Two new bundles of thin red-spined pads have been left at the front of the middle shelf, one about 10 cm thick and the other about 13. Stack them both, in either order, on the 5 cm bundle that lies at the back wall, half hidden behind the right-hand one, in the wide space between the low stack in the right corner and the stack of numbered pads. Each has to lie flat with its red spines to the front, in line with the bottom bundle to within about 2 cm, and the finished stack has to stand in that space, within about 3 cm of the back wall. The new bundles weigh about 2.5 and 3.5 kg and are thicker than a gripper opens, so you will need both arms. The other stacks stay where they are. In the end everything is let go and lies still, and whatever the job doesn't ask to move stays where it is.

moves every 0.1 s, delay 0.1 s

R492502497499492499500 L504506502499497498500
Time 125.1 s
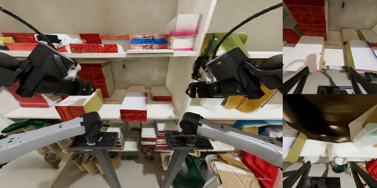C529 R567546342500556583600499501093 L431543343500552586600497502093

R484504495498484498500 L507511503497494495500
R476507493498478497495 L512516506496491493495
R470507493499474497495 L514517508496490491495
R462510497497474497493 L519521513495488488493
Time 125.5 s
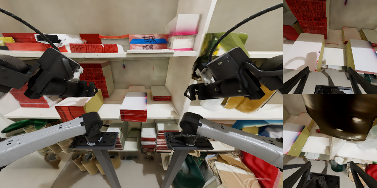C529 R563548340489559580598496517089 L433548344495555584599494510089

R455512500496474497500 L524523518495488486495
R453515507494483501493 L526525524495487483492
R453516514492491505495 L527524527496486480495
R461511515494496507500 L523517524498489481500
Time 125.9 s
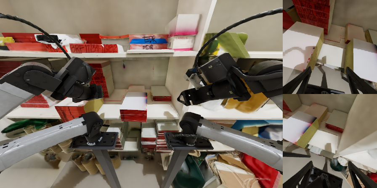C529 R552555341479567572594494533081 L439557349488562577595486526080

R462509520494502513495 L526514527499494480500
R464509525494510518495 L528515529500496478500
R466512529492515521494 L527517530499495478492
R466511531493516522500 L527515530500497478492
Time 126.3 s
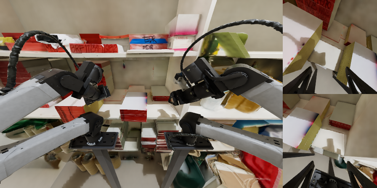C529 R544562347479573565596504526076 L444564356491567573589471537077

R468508531495516525494 L526510530501498478493
R470506531496517526500 L523508529502497478500
R473506531497518527495 L522506529503498478495
R474506531497518526500 L522505528503499478500
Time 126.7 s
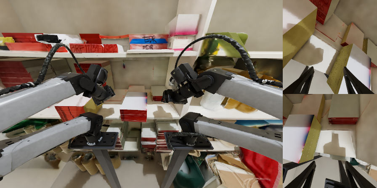C529 R537568354478576562597523507070 L450569364501570571580457541069

R475505530498518527495 L520502528503500478495
R477504531498518527500 L520500527503501479500
R478503531498517527495 L520499527503502479495
R478503531498517528500 L520498526503503479500
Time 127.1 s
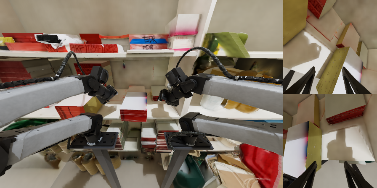C529 R532574362474576560590541487064 L454572371512570570570444544063

R478503530499516528495 L519497526503503478500
R479502529499515528500 L518496525503503478500
R480500529499515529495 L518496524503504478494
R481498529499515529500 L518495523504505478494
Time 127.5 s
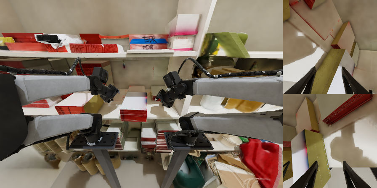C529 R529579369469574559575558468059 L457574378525568569558432545059

R481498528499513529500 L517495522504506478494
R481497528499513529500 L517494522504506478500
R482496528499512529494 L516494520503506478500
R482494527498511529494 L515495519503507478500
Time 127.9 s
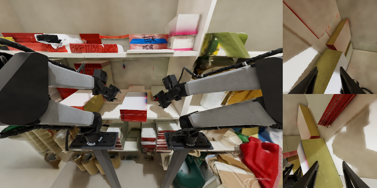C529 R526585375462572558555568452055 L460576384540564566545424546054

R482491527498509530494 L514496517502507477494
R482491526498508530500 L513497515501507477494
R482492523497506530495 L513501512499507477494
R481491522496505530500 L512503510498506476500
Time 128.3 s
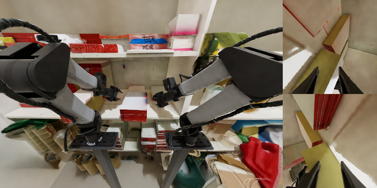C529 R523588381451566557531574440048 L462579389554556563531418548047

R481488521497502529495 L511507507496505477495
R481487519498500527500 L510509504496505479500
R482484516500499524500 L509506502496505482500
R484482514502498520500 L508503500497504485500
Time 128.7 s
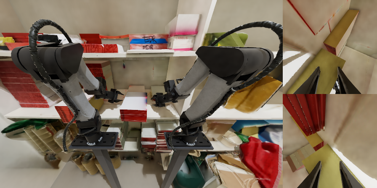C529 R520590385440559554510573432044 L464585391565550557516418555043

R487481512503497517500 L507501499498504487500
R489483511503497514500 L507501499499504489500
R491485510502497512500 L506503498498503490500
R491486510502497511500 L506503498498503490500
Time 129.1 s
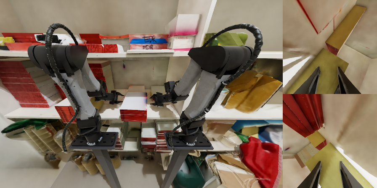C529 R517590387432552552501571430044 L465587391571546554510419557043

R492486511502498511500 L505503497497503491500
R492486511503498509500 L505502497498503492500
R494485510504498507500 L504500497499502494500
R495485509505498505500 L503497498500502495500
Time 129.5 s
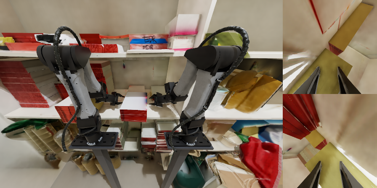C529 R516590387428549550497569428044 L466589391574544552506420559043

R496486509505499504500 L502497498500502496500
R497488508505499503500 L502498497499502496500
R497489507505499502500 L502498497499501496500
R497490506504499502500 L502498497499501496500
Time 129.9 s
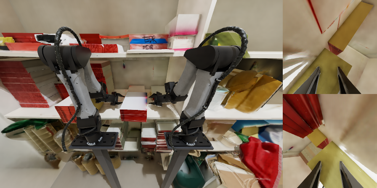C529 R516588389427546551496571430044 L466589391574543551505419559043

R498493504503499501500 L502498498500501497500
R499496502 L501500498
L501500498
hold
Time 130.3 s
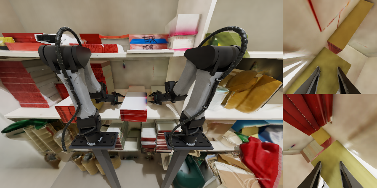C529 R515586390426544551495573431044 L467588390576541551504419559043

hold
hold
hold
R496501500 L504500500499500501500
R493501500 L508500499
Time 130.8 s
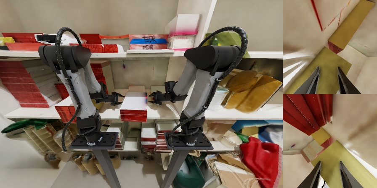C529 R515586390426544551495573431044 L467588390576541551503420559043

R490501500500501499500 L511500499499499501500
R489501500 L511500499499498502500
R490502500499502498500 L509498502500497503500
R492502502499503498500 L508496504500497503500
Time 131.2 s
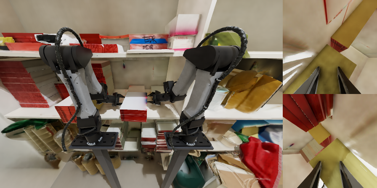C529 R512586389426544551496573432044 L469589389576542550503421562042

R492501502500503498500 L510496503500498503500
R493501502 L511496501
R493500501 L510495500
R493499500 L510495499501503500500
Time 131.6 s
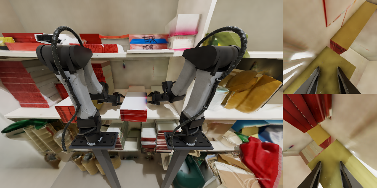C529 R512587390429546553495573431044 L469589390572545553502422563042

R493498499 L510495498502504499500
R493498499 L510495498502504499500
R493498499 L510495498502504499500
R493498498 L510495498502504499500
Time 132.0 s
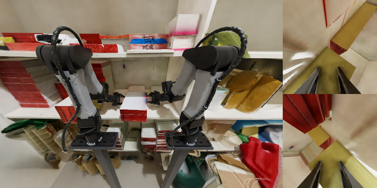C529 R512587390430546554495573432044 L469590390572545553503422562042

R493498498 L510495498502504499500
R493498498 L510495498501504499500
R493498498 L510495498501504499500
R493498498 L510495497501504498500
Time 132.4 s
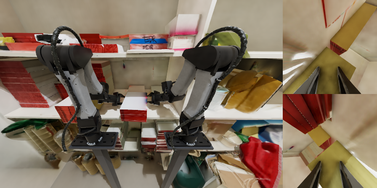C529 R512587390430546554495573432044 L469590390571545554503422562042

R493498498 L510494497501504498500
R493498498 L510494497501504498500
R493497498 L510495497501504498500
R493497497500497502500 L510495497501504498500
R493497497500497502500 L510495497501504498500
R486489491501491505500 L516491489500510494500
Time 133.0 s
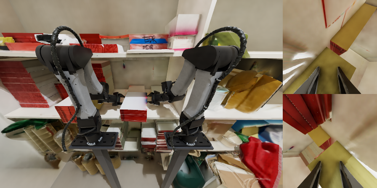C529 R512587390430546554495573432044 L469590390571546554503422562042

R478482485503485508500 L522488480500517489500
R466463480509476513500 L533475473503525484500
R453445475516468518500 L544462466506532478500
R452438476519467520500 L544457468509532477500
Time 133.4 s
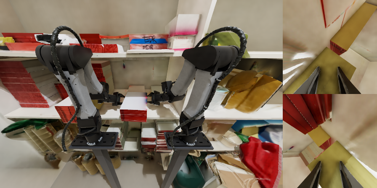C529 R512587390430546554496573432044 L470590390571546553504422563042

R451431477521467521500 L544452469512533477500
R451431475523466521500 L544451468514534477500
R451430473525465521500 L544450467516535477500
R451429471527464522500 L544447465518535476500
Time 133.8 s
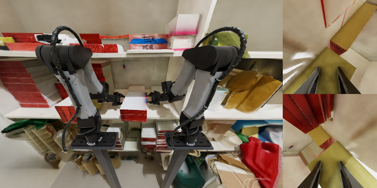C529 R512587390430546554497574433044 L469589390571546553504422562042

R452427469529463522500 L545445464520536476500
R452426467531462522500 L545443463521537477500
R452426465531462521500 L546442463521537477500
R452425464531461521500 L546441462521538477500
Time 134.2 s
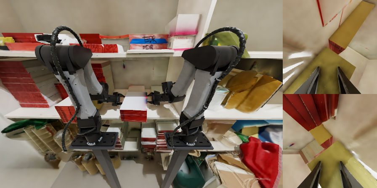C529 R512586390429542556497578437044 L469588390572543555503419559042

R452425463531461521500 L546440461522538477500
R452425462532460520500 L546439460522539478500
R453425461532460520500 L546437460522539478500
R453425460532460519500 L547437459522540478500
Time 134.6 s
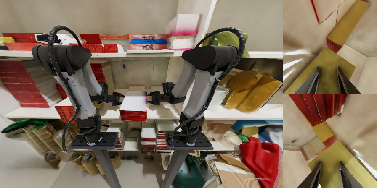C529 R511584389427538557497581442044 L469586389572540557503417555042

R453426459532460519500 L547437459523540478500
R454425458532460518500 L547436459523541479500
R454425457533460518500 L547435458524541479500
R454423457534461518500 L547433459525542480500
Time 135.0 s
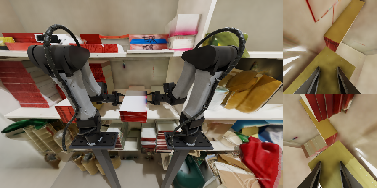C529 R511583389426535558497584446044 L469585388572538558503415552042

R455422457535461517500 L547431459526542480500
R455421458535461517500 L547430460527542481500
R455419458535461516500 L547429460528542481500
R456418457536462516500 L547427460528543482500
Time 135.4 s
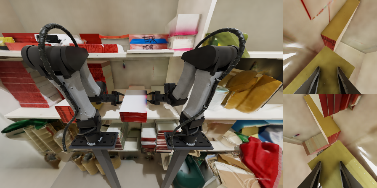C529 R511581388425531559498587451044 L469583388571536560503413549042

R457417457536462516500 L547426460529543483500
R456417458536462516500 L547429460528543483500
R455417460534462516500 L546433461527543484500
R454416461533462515500 L545437461527543485500
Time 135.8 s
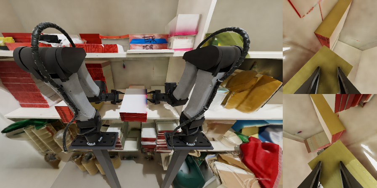C529 R511578388425528559498589455044 L469579388572532562503410544042

R453414462534462515500 L545437461527544485500
R452411463534461515500 L545437461528544485500
R450410465534461516500 L544438462528543486500
R449410467533461516500 L543441463527543487500
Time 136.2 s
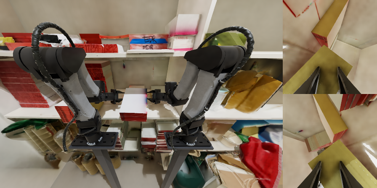C529 R511576388424527560498590457044 L469577388573529562502409541042

R448409468533461515500 L543443464526543487500
R448408469533461515500 L543446464526543488500
R447406470533461516500 L543446465526543488500
R447404470534461516500 L544446465527543489500
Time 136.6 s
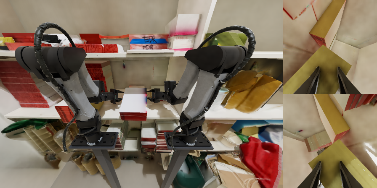C529 R510576389424528558499590456043 L468577389573528563501408539042

R446401470535461517500 L544446465527543489500
R500500500500500500500 L500500500500500500500
R500500500500500500500 L500500500500500500500
R499500493 L503498493
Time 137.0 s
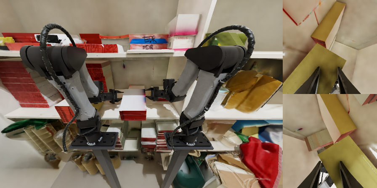C529 R508575391423528557500590456044 L466578390571528564500409540042

R499498489503497502500 L503496493
R498498489503497502500 L503496493
R498499490502496502500 L502498495
R498500491501497501500 L503498495
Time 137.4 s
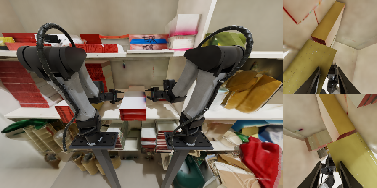C529 R509574391423526558500591458044 L466577389571528565500408540042

R498500491501496501500 L503498495
R498500491501496501500 L503499495
R498500491501497501500 L502499496
R498500492500497501500 L502499496
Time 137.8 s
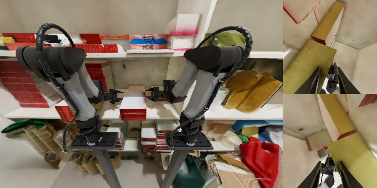C529 R509574390422525558499591459044 L466577389571528565500408539042

R498501493500497501500 L502499496
R498501494499497500500 L502499497
R498501495499497500500 L502500497
R498502496498497500500 L502500498
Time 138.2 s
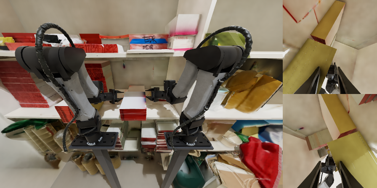C529 R509574390422524558499592460044 L466577388572527564499408540042

R498502496 L502500498
R503506497493501498500 L497504500493499501500
R509511498488505496500 L493508501485497503500
R511519501484509493500 L491514504479494505500
